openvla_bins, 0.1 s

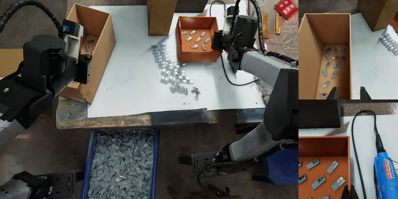R 275 -258 771, -6 -56 82, 100 -1 6, 3. L -187 -124 556, 17 -54 82, 96 29 -2, 31. Camera 727, 6 -28 -96

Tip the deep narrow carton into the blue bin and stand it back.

128 128 128 127 128 128 0 128 128 128 128 128 128 81
